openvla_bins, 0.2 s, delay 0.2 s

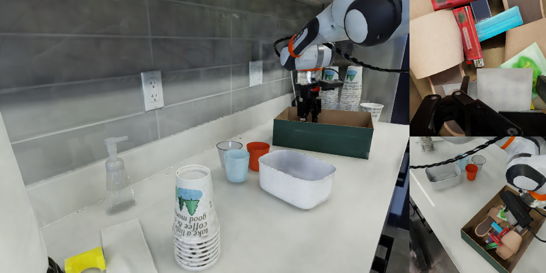R 433 -47 1033, 8 98 18, -77 18 -62, 77. Camera 373, -4 -95 -32

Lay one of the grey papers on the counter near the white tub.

128 128 128 129 128 128 223
